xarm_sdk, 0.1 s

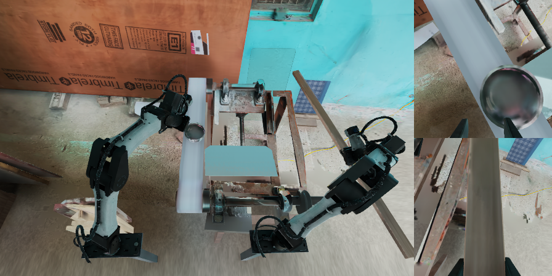R 335 -640 951, 63 -4 -78, 17 -97 19, 34. L 482 52 972, 48 -30 -83, -53 -85 1, 34. Camera -104 -21 1804, 51 -3 -86, -3 -100 2
right.set_servo_cartesian([334.6, -639.7, 950.9, 166.3, -37.0, 18.1])
right.set_gripper_position(307)
left.set_servo_cartesian([481.5, 52.4, 972.0, 179.4, -34.4, -31.6])
left.set_gripper_position(305)

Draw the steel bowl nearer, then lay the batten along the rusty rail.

right.set_servo_cartesian([354.7, -640.7, 932.3, 176.6, -44.3, 10.8])
right.set_gripper_position(0)
left.set_servo_cartesian([472.9, 55.0, 949.7, 180.2, -26.5, -28.9])
left.set_gripper_position(310)
